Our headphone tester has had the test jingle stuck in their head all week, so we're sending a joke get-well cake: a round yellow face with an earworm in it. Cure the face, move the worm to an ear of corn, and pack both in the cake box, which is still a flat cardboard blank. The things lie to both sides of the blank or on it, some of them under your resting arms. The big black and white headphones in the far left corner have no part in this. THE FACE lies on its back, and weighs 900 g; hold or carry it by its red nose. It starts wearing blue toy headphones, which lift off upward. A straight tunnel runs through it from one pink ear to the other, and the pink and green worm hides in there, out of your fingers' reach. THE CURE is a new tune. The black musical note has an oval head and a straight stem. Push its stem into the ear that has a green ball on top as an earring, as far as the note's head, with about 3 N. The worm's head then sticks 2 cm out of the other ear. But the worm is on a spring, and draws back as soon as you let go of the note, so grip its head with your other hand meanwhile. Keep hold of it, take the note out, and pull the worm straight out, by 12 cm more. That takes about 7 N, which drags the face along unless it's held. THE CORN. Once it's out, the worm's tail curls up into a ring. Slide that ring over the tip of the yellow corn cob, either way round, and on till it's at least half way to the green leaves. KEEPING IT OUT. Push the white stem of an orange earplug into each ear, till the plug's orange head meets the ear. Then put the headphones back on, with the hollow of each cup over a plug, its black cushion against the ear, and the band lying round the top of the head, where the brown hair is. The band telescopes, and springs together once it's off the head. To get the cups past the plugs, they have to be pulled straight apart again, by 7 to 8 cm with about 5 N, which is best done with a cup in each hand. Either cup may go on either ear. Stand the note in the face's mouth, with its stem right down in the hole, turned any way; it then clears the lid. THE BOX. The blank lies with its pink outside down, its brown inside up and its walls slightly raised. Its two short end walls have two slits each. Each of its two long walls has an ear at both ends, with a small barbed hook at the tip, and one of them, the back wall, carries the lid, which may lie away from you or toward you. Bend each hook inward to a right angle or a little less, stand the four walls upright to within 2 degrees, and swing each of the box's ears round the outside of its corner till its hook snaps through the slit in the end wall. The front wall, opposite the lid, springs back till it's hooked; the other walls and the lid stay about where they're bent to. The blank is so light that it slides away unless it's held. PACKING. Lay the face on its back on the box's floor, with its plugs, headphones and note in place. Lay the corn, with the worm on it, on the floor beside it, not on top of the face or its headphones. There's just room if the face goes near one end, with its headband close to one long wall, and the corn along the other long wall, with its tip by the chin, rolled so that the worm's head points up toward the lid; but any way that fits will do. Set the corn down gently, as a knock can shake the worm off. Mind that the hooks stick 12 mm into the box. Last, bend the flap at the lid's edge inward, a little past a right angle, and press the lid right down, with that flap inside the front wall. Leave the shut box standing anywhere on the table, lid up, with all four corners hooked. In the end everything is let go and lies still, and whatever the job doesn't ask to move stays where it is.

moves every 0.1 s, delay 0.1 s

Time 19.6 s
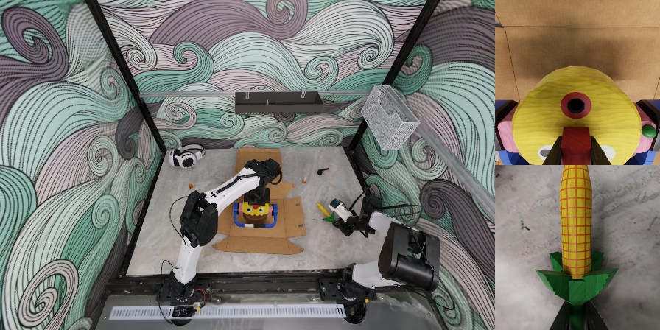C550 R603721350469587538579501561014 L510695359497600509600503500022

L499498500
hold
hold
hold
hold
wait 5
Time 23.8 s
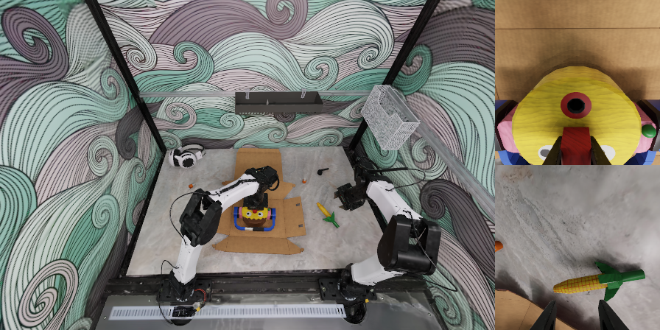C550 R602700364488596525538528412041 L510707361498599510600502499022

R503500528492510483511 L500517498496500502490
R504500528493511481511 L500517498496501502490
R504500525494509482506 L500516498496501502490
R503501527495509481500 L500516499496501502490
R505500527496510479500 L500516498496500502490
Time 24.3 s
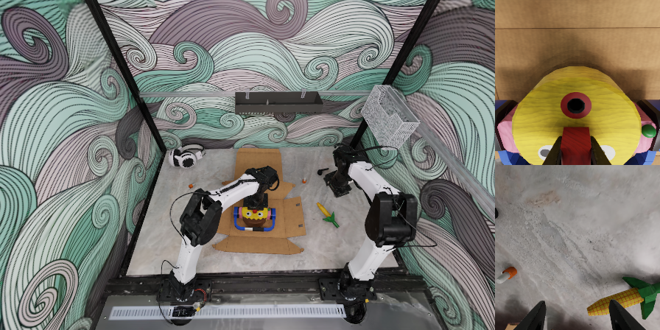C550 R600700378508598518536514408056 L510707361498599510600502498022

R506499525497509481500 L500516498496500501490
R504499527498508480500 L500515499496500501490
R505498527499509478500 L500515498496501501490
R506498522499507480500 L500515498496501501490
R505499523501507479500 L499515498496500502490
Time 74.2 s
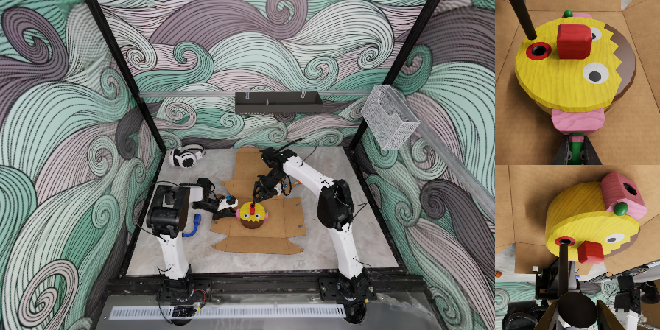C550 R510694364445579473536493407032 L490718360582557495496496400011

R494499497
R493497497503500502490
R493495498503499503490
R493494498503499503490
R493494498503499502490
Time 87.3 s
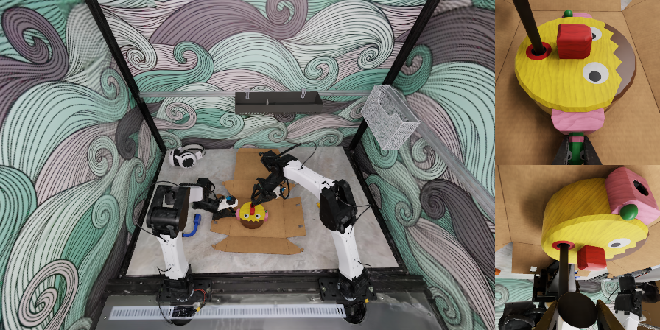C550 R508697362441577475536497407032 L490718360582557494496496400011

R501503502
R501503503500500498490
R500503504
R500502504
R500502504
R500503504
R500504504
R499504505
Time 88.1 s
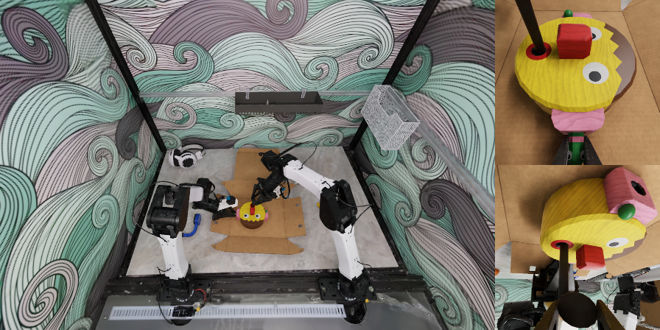C550 R508697362441577474536497407032 L490718360582557494496496400011

R499504504
R499504504
R499504505
R500504505
R500504505
R499504504
R499504504
R499504504
R500504505
R500504505
R500503504
R499503504
R499503503
R500503504
R500503504
R500503504
R500503503
R500503503
R500503503
R500502503
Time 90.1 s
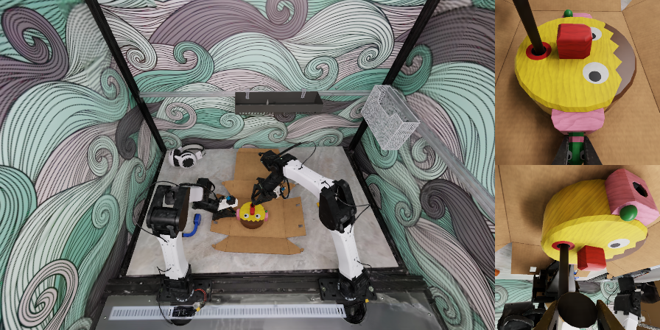C550 R508697362442577474536497407032 L490718360582557494496496400011

R500502503
R500502504
R501502504
R501503505
R501502504
R501502504
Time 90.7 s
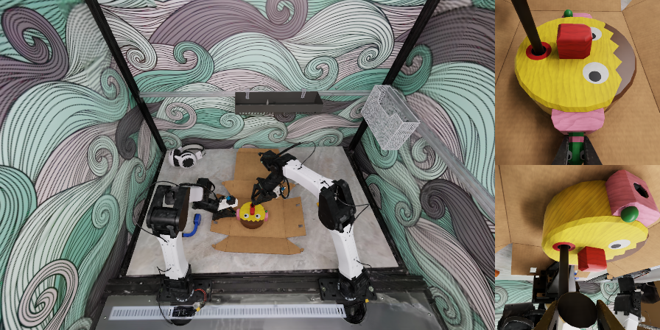C550 R508697362442577474537496407032 L490718360582557494496496400011

R501501504
R501501504
R501501504
R501501504
R501501504
R501501504
R501501503
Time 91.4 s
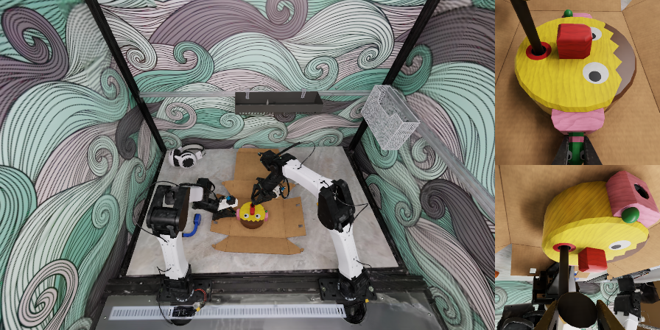C550 R508697363442577474537496407032 L490718360582557494496496400011

R501501503
R501501503
R501501503
R501501503
R501501503
R501501503
R501501503
R501501502
R501501502
R501501502
R501501502
R501501502
R501501502
R501501502
R501501501
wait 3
R501502500501501501490
R501503500
R501505500
R501502500
hold
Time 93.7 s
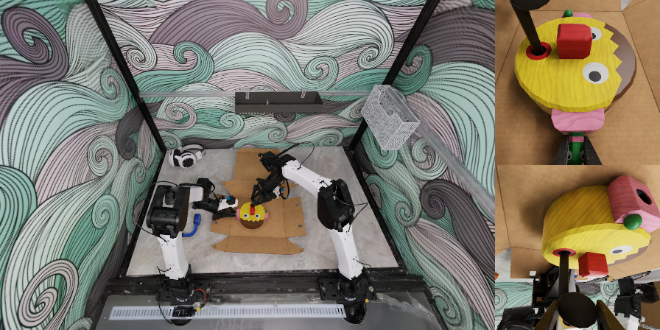C550 R508699363442577473537496407032 L490718360582557494496496400011

hold
hold
hold
R501497500
R501495500
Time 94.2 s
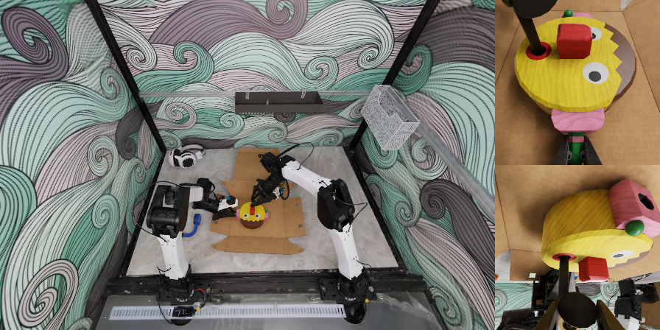C550 R508700363442577473537496407032 L490718360582557494496496400011

R501494500
R501494500
R501494500
R501494500
R501494500
R501494500
R501494500
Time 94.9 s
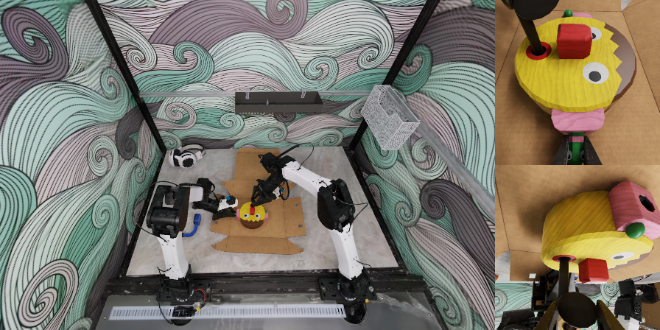C550 R508700363442577474537496407032 L490718360582557494496496400011

R500496500
R500497500
R500499501
hold
R500503501
R500507501499500501490
R500509501499500501514
R500511501499500501513
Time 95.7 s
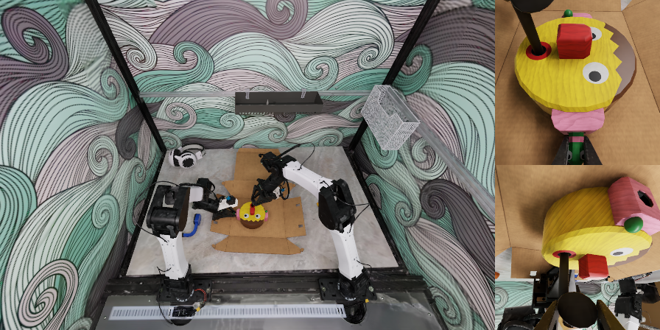C550 R508700363441577474536497407032 L490718360582557494496496400011

R500510501499499500511
R496507497
R493505494498497501500
R492505493498497501500
R492504493498497501500
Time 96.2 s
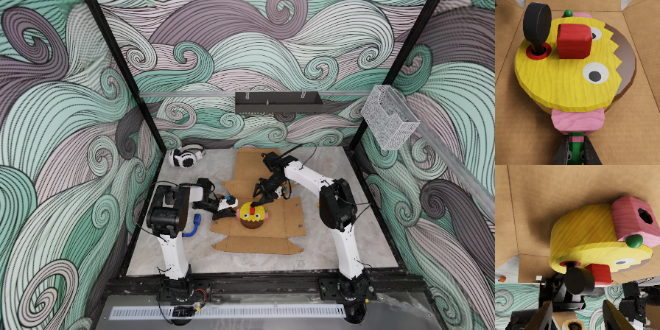C550 R511701365442578477534497406044 L490718360582557494496496400011

R492504493498497501500
R494502494498497502500
R496499494498497502500
R503490497498497502500
R509482499498497502500
R512469501499497502500
R511459501499496502500
R506458495500493501500
R503463490501490499500
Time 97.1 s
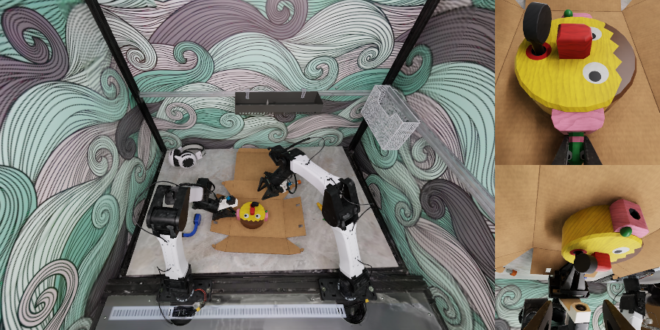C550 R516693370441578480532500405044 L490718360582557494496496400011

R500481483502486495500
R497497480503483492500
R494512480504480490500
R490520480506477488500
R487526480507476488500
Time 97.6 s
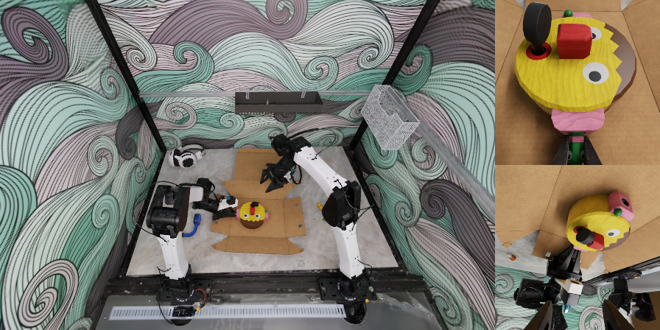C550 R519681369447583483543509410044 L490718360582557494496496400011

R487529481508476487500
R488528484509476487500
R489527486509476487500
R488527487509476488500
R488527488509477488500
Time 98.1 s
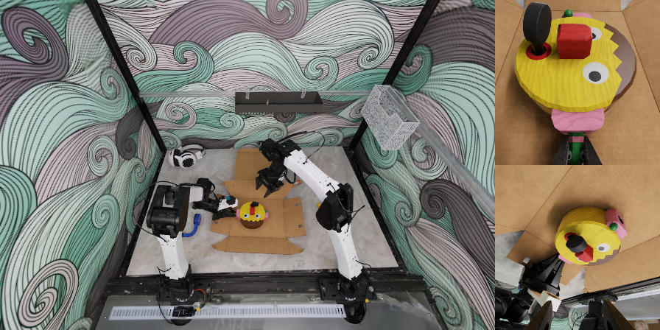C550 R516685365463592485565514425044 L490718360582557494496496400011

R488526488510477488500
R489527488510478488500
R490527488509478488500
R490524489509479488500
R489519491510480490500
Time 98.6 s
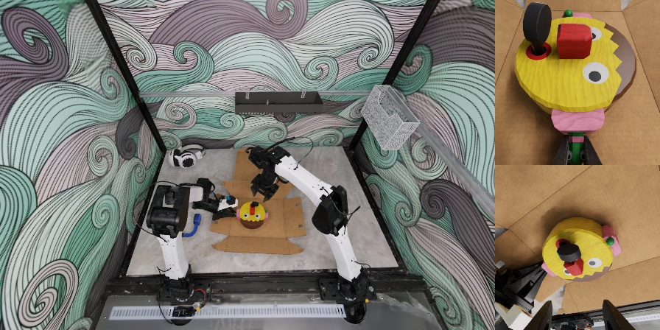C550 R515690361479597491582512444044 L490718360582557494496496400011

R489518491510481490500
R490518490509481491500
R489513491510482492500
R489510492510482493500
R489507492510483493500
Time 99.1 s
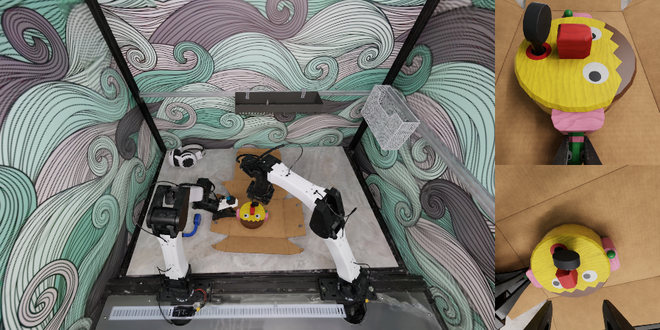C550 R514696360492600500592508462044 L490718360582557494496496400011

R489506492510483494500
R489506492509483493500
R490507492509483493500
R489507492510483493500
R490508491509483493500
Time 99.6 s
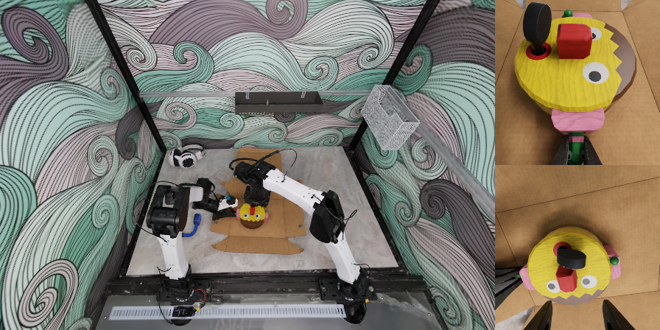C550 R513698358498600510597504477044 L490718360582557494496496400011

R489507492510484493500
R489504495508487495500
R491503496505491497500
R493502497503493498500
R494502496502495499500
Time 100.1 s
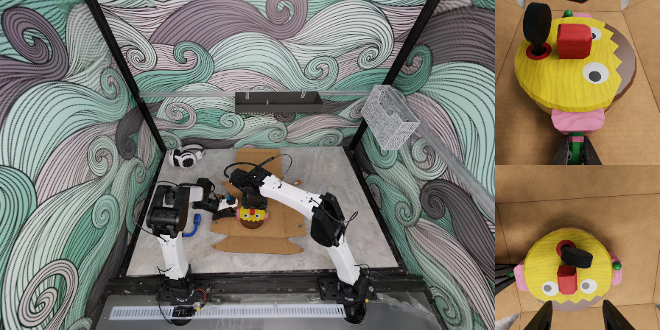C550 R512699358502598518599500489044 L490718360582557494496496400011

R494502495501495499500
R494502494501496499500
R494502494500496499500
R494502494500496499500
R494502494500496499500
R494502494500496499500
R494502494500496499500
R494502494500496499500
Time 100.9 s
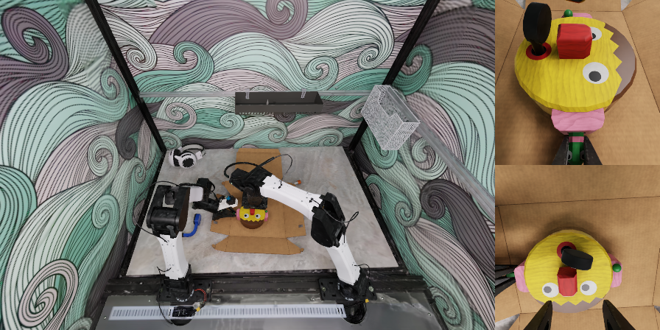C550 R512699358502598519600500490044 L490718360582557494496496400011

R495502495500497499500
R497502497
R499502500
R499502500
R499502500
R499502500
R499502500
R499502500
R499502500
R499502500
R499502500
R499502500
R497510500
R496517500
R496518500
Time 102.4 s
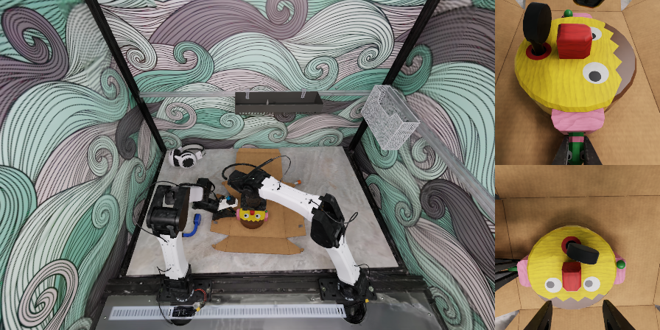C550 R510699357502598520600499493044 L490718360582557494496496400011

R497523501
R499526501
R500526501
R501526500
R501524501
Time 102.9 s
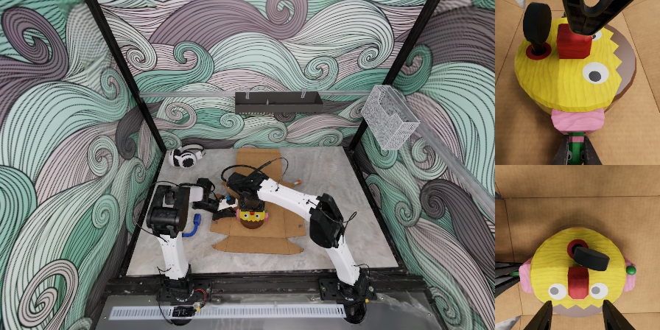C550 R509703357501598520600500494044 L490718360582557494496496400011

R501523501
R501523501
R502524501
R503523501
R503521501
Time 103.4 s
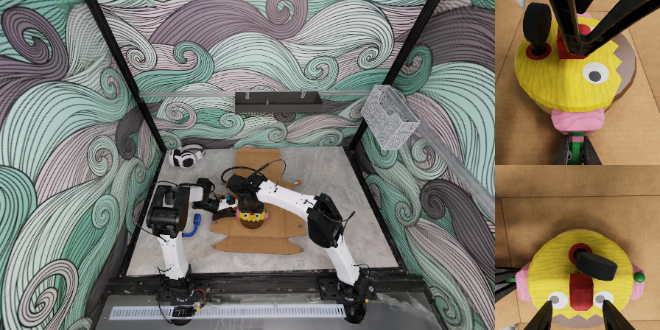C550 R508706358501598521600501494044 L490718360582557494496496400011

R503518501
R504516500
R505515500498500497500
R505515500498501497500
R505515500498501497500
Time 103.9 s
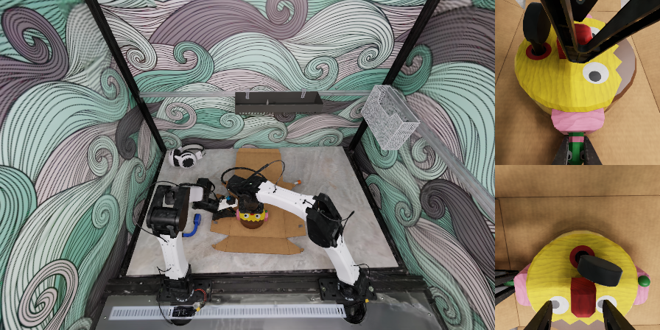C550 R508707358500598521600501494044 L490718360582557494496496400011

R505514500498501498500
R505514500498501498500
R505514500498501498500
R505514499498501498500
R505514499498501498500
R505513499498501498500
R504513500498501498500
R504512500
R504512500
R504512500
R504512500
R504512500
R504511500
R504510499
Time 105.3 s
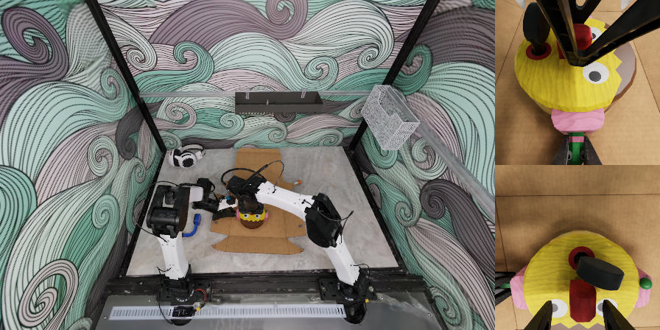C550 R508709358501598520600500494044 L490718360582557494496496400011

R502506500
hold
hold
hold
hold
R501500501500500500460
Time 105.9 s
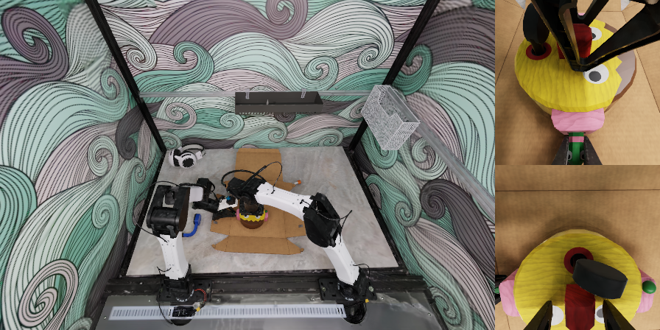C550 R509711357503598519600499494044 L490718360582557494496496400011

R502500501500500500460
R501500501500500500478
R500500501500500501479
R500500501500500501479
R500500501500500501479
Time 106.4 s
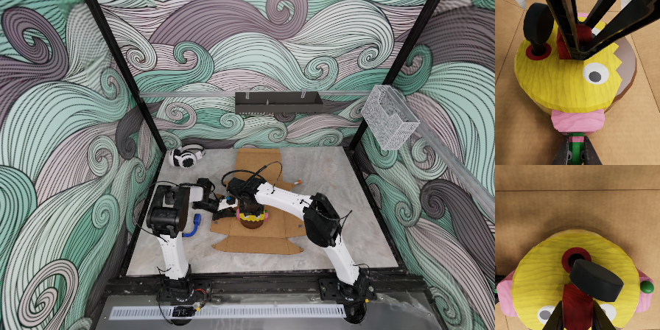C550 R509711357503598519600498494022 L490718360582557494496496400011

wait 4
R500498501
R500495501
R500491501 L500498500
R500487501 L500496500
R500482501 L500491500
R500476501 L500486500
R499471501 L500480500
R499466502 L500475501
R500461504 L501471503
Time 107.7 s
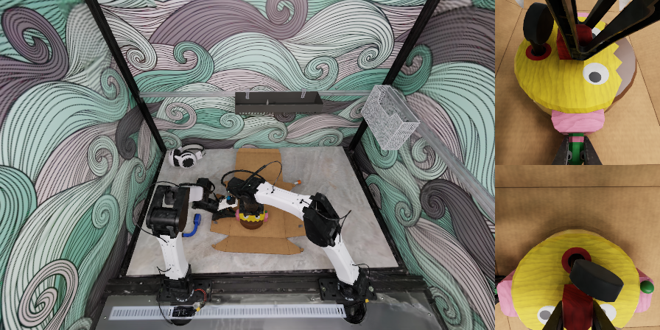C550 R509711356503599517600498494022 L490717358581558493496493400011

R501457506504500501490 L503467505504501498490
R502460508506500500490 L504470508505501497490
R502465508506500500490 L504475509506500497490
R503470508506500500490 L504480509506500496490
R502471508506500501490 L504481509506500496490
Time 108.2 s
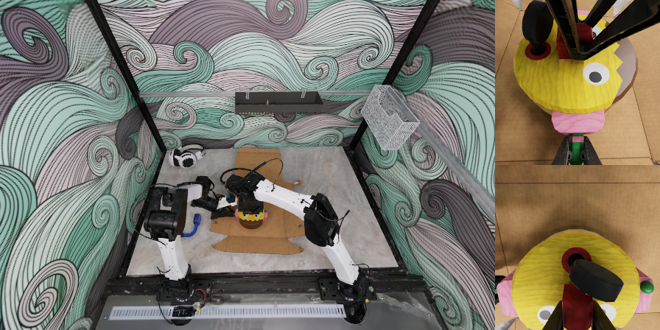C550 R508707355503599514600498494022 L489714357580560491496490401011

R502472508506500501490 L504481509506500496490
R502472508506500501490 L504481509506500496490
R502471508507500501490 L504481509506500496490
R502471508507500501490 L504481509507500496490
R503471508507500501490 L504482509506500496490
R503471508507500500490 L505482509506500496490
R503471508507500500490 L505482509506500495490
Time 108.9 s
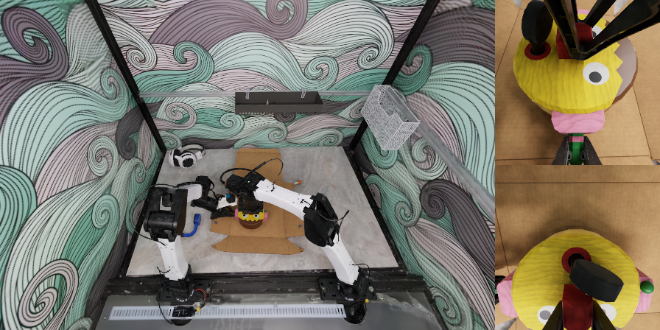C550 R508707355502599514600498494022 L489714357579560491497490401011

R503471508506500500490 L505482509506500495490
R503471508507500500490 L505482509506500495490
R503471508507500500490 L505482509506500495490
R503472508506500500490 L505482509506500495490
R503472508506500500490 L505483509506500495490
R503472508507500500490 L505483509505500495490
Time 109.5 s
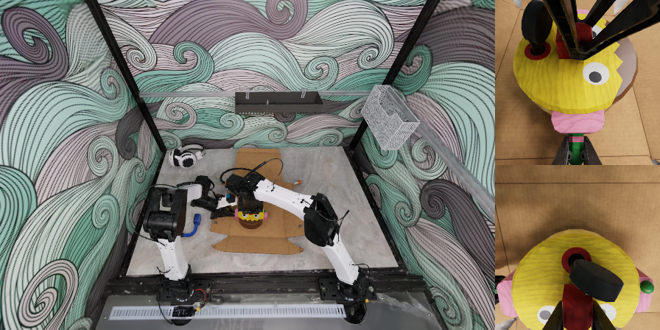C550 R508706356502599514600498494022 L489713357579561492497491400011

R503474508506500500490 L505484508505500495490
R503474508506500500490 L505485508505500495490
R503474508506500500490 L505485508505500495490
R503474508506500500490 L505485508505500495490
R503474508506500500490 L505485508505500495490
R503474508506500500490 L505485508505501495490
R503476507506500500490 L505487508504500496490
R503481506506500500490 L504491506503500496490
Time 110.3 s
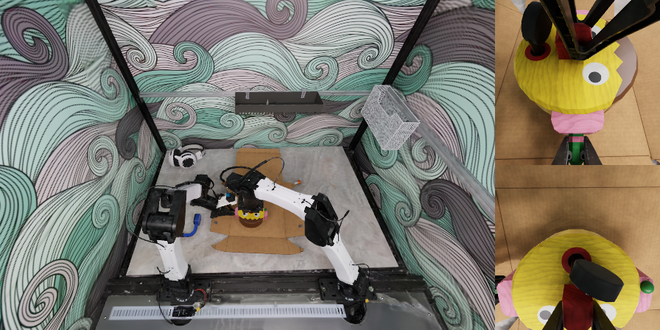C550 R508704356503599515600498494022 L489711359580560493496494400012

R502486503504500501490 L503496503501500497490
R501487502504500501490 L502497502
R501487502504500501490 L503497502
R501487502504500501490 L503497502
R501487502504500501490 L503497502
R501487502504500501490 L503497502
R502487502504500501490 L503497502
R501488502503500501490 L503497502
R501488502503500501490 L502497501
R501489501 L502498501
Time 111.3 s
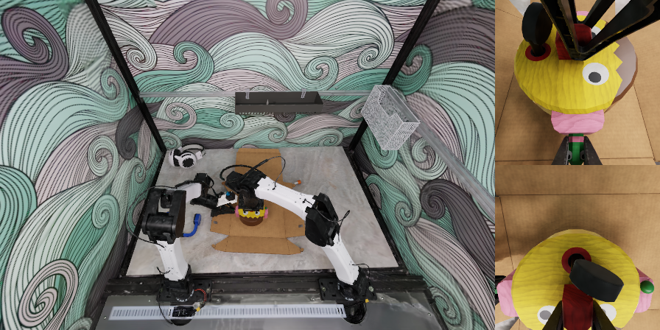C550 R508703357503599517600498494022 L489709359581559494496495400011

R501489501 L502498501
R501489501 L502498501
R500490501 L501499501
R500490501 L501499501
R500491501
R499492501
R499492501
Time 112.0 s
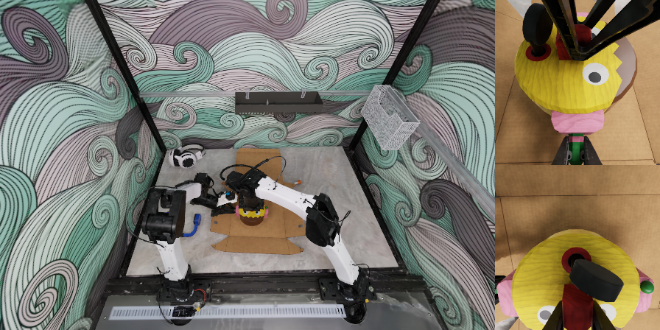C550 R509702357504598517600498494022 L490709360582558494496495400011

R499492501
R499492501
R499492501
R499492501
R504492501 L490501501
R508493500 L480501501
R512495500 L470502501
R516498499 L463507500
R524502497498500497490 L458512498497500504490
R532505494496500494490 L454517496495499505490
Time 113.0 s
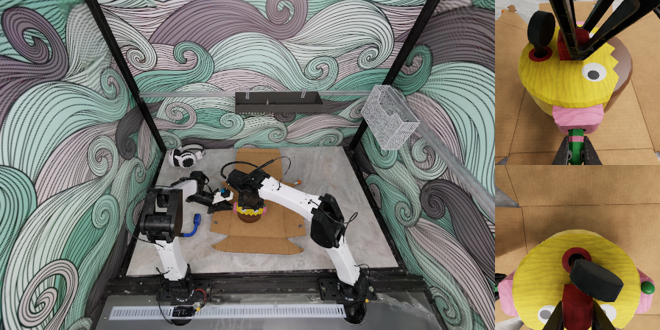C550 R506699359495597523600507494022 L486704362584553495494500400011

R541504492494500490490 L452519495495499506490
R548503491494500487490 L452521495495499508490
R552503490493500485490 L454522495496499510490
R541502492494501488490 L468521495497501510490
R522501492496500494490 L478518494497503509490
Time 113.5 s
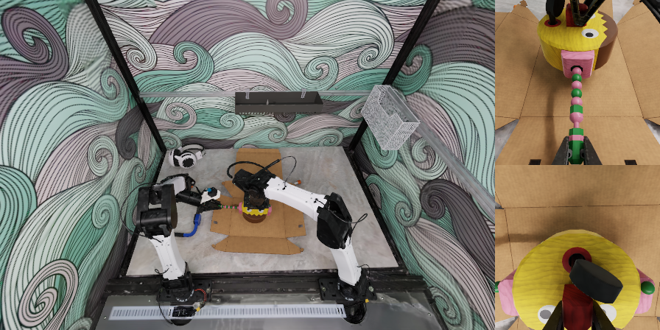C550 R515700359500598522600501493022 L473704363586552498498499400011

R506501494 L482517492495503507490
R497501496499499504490 L483517491493502506490
R495500497499499505490 L483517490492502505490
R496501497499499505490 L484516490492502505490
R495501498499499505490 L485515490493502505490
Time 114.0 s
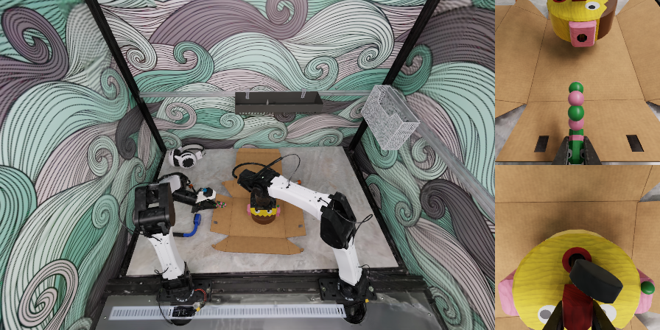C550 R522699358507598520600494493022 L468705364584554499497502400011

R494502498499499505490 L487515489492502505490
R492502498499500505490 L490515488492502505490
R491503499499500506490 L492515488492502505490
R491503499499500506490 L494516488492501505490
R491502499499500506490 L494515489492501505490
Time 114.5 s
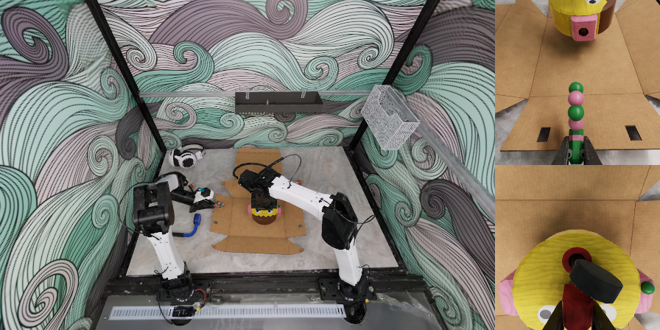C550 R522699357507598520600494494022 L466705364584554499496503400012

R491502499499500505490 L494515489492501505490
R491502499499500505490 L494515489492501505490
R491501499499500506490 L494516489492501505490
R491502499499500506490 L494515489492501505490
R491502499499500505490 L495514489492501504490
R491502499499500505490 L495513490492501503490
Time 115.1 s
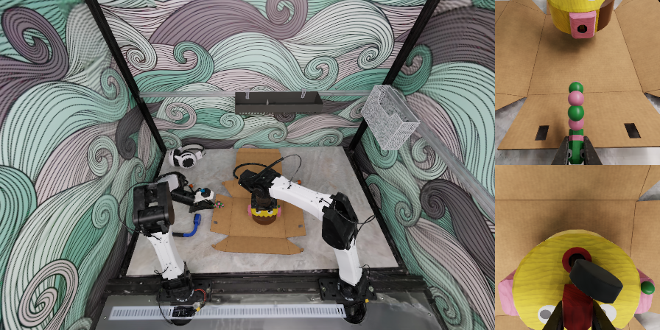C550 R522699357507598520600494494022 L466706364583555498496503400012

R491502499499500505490 L495512490492500503490
R491502499499500505490 L495512491493500503490
R491502499499500505490 L496510491494501503490
R491502499499500505490 L496510491494501503490
R492502498498500505490 L496510491494501503490
